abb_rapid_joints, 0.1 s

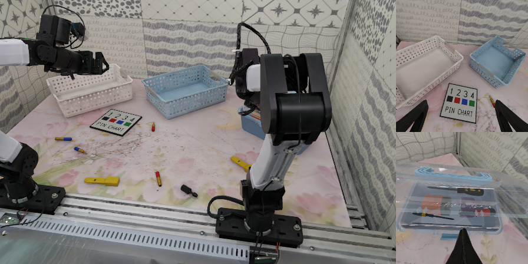R joints 13 69 43 -21 37 28, 327 -337 160, 64 -48 -61, -54 -84 10, 0. L joints -13 64 49 -16 -3 -10, 359 236 229, 84 -14 -53, -8 -99 14, 94. Camera -486 -237 638, 80 13 -59, 16 -99 0
T_ROB_R: MoveAbsJ [12.7,69.2,42.6,-21.1,37.0,27.5], vmax, fine, tool0;
T_ROB_R: g_MoveTo 0.0;
T_ROB_L: MoveAbsJ [-12.9,64.0,48.6,-15.6,-3.4,-10.1], vmax, fine, tool0;
T_ROB_L: g_MoveTo 93.6;

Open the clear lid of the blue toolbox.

T_ROB_R: MoveAbsJ [14.8,65.5,27.9,2.7,43.0,24.8], vmax, fine, tool0;
